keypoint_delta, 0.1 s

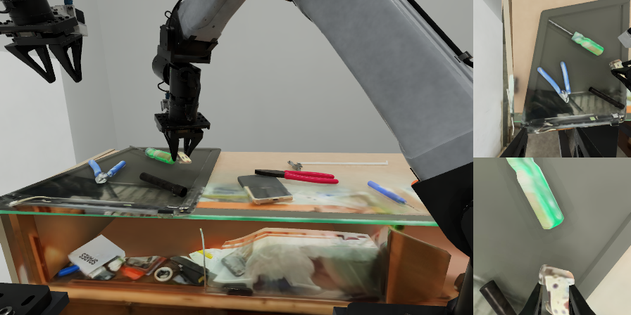R -129 146 540, -18 95 27, 86 2 51, 27. L -318 -24 475, 3 91 41, 100 0 -7, 49. Camera 205, 0 27 96, 100 1 0

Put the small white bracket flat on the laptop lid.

R498531501524500514478499486 L500500500495500500504500499
